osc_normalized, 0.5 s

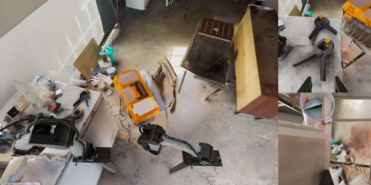R 260 -25 -179, 99 -6 -15, -16 -21 -97, 0. L 133 482 115, 83 -17 -52, -18 -98 2, 36. Camera -151 34 910, 54 2 -84, 3 -100 -1

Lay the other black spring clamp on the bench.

[-0.011, 0.010, -0.093, -0.001, -0.006, -0.001, 1.00, 0.001, 0.003, -0.001, 0.000, 0.000, 0.000, 0.22]
